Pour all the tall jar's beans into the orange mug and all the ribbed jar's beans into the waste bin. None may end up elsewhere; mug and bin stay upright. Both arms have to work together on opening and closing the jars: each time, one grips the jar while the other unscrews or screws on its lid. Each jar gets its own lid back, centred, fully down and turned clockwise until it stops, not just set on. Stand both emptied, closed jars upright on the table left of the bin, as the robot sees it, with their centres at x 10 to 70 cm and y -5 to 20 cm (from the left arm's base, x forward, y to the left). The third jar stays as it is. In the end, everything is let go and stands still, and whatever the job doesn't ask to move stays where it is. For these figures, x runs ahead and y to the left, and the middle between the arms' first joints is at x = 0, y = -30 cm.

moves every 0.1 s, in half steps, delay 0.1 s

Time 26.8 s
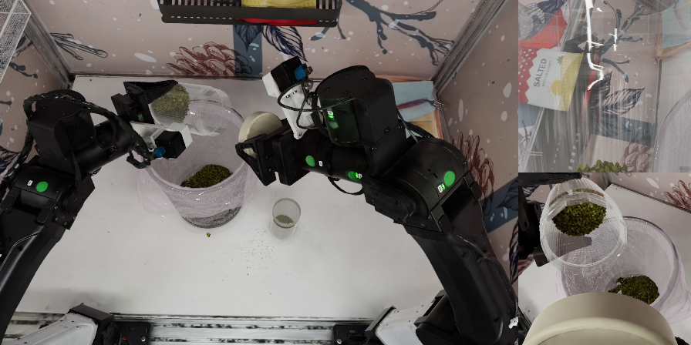C565 R503617320434555551572528563077 L468628345569523568515589456079

R524472499511506503490 L375578527492450565490
R520476501508504503490 L403562519493460566490
R511484503507504502490 L426544512495468568490
R503494506 L460526504496482569490
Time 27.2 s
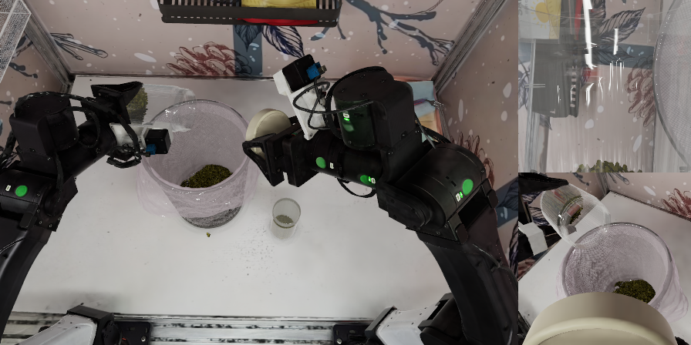C565 R506613319433552554572527563077 L451634349542536583501591460079

R497504506 L486524502493490569490
R496504504 L504532502490494569490
R494504503 L507538502488494572490
R494504503 L506540500489492573490
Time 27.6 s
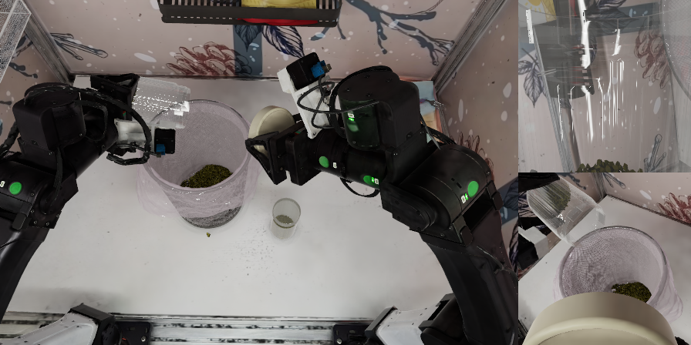C565 R507613320434551555573526563077 L451629349527540587478591465079

R494504503 L504534502489492573490
R497504503 L504532499490492575490
R499504501 L506530500490492575490
L504530499490492569490
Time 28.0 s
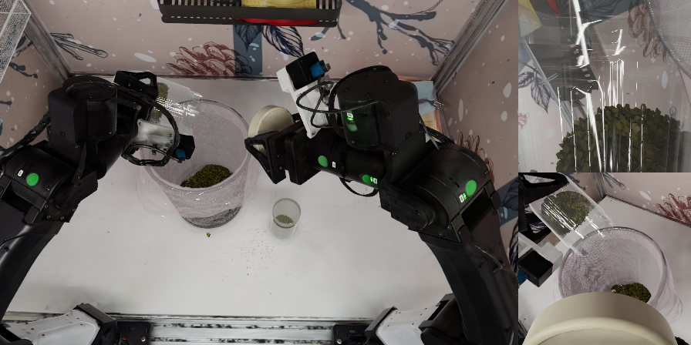C565 R507613320434551555573526563077 L456626348515544589454582467079

L503532500489492565490
L497532500490490556490
L494534500490492551490
L493540498487494539490
